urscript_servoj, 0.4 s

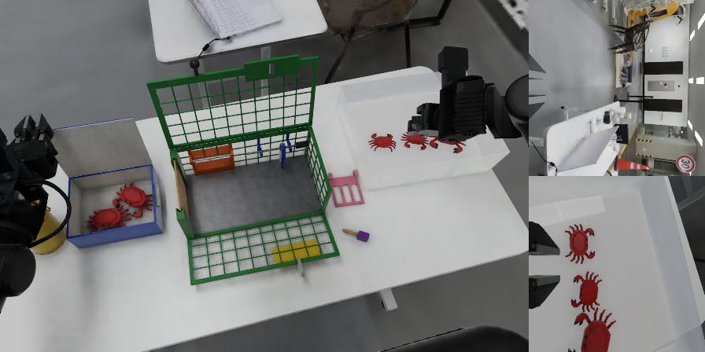R joints -41 -44 28 -69 -100 63 -51, 559 -398 133, 39 -8 -92, -30 -95 -5, 20. L joints -40 52 -54 -74 66 -5 13, 686 376 247, 98 -5 -17, -5 -100 0, 16. Camera 153 62 863, 46 -11 -88, -24 -97 0
servoj([-0.7218, -0.7693, 0.4811, -1.2118, -1.7408, 1.0928, -0.8929]) # right
rq_move(207) # right
servoj([-0.7048, 0.9108, -0.9490, -1.2866, 1.1603, -0.0886, 0.2265]) # left
rq_move(217) # left

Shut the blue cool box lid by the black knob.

servoj([-0.7157, -0.6240, 0.4426, -1.2667, -1.9389, 1.2171, -1.1322]) # right
rq_move(211) # right
servoj([-0.7054, 0.9098, -0.9491, -1.2850, 1.1603, -0.0886, 0.2257]) # left
rq_move(255) # left
